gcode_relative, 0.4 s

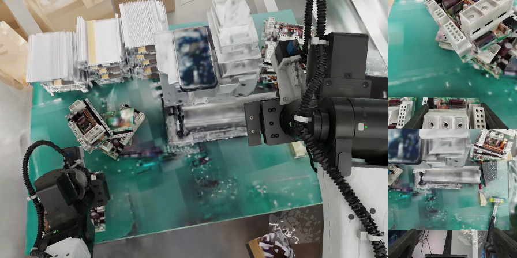R 275 -196 318, 50 1 -87, 1 -100 -1, 94. L 304 206 56, 70 1 -72, 1 -100 -1, 62. Camera 62 -15 802, 40 -7 -91, -16 -99 0

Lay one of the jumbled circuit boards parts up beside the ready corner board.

T2 G91 G1 X-1.0 Y-2.2 Z-8.9 A0.0 B0.1 C0.0 S47.3
